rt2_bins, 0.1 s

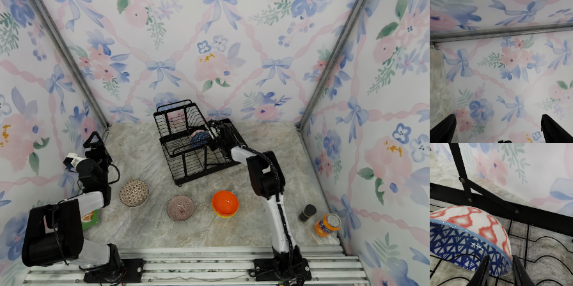R 591 -31 76, 70 53 -48, 63 -78 5, 26. L 413 412 247, 95 30 9, -6 -12 99, 93. Camera -125 -42 895, 64 -2 -77, -1 -100 2

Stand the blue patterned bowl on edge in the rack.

0 119 123 125 127 135 130 183 128 128 128 128 128 128 0
